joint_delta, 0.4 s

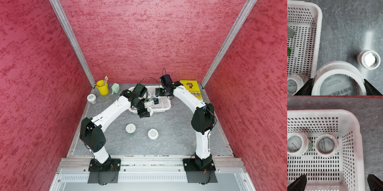R joints 26 119 110 -51 11 19, 484 -106 164, 52 5 -85, 7 -100 -1, 93. L joints -36 97 91 -61 18 41, 289 29 206, 12 -48 -87, -98 -17 -5, 72. Camera -121 63 891, 63 -1 -78, 0 -100 1

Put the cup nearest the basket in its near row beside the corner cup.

R469235194513386296501 L596724812378516660496
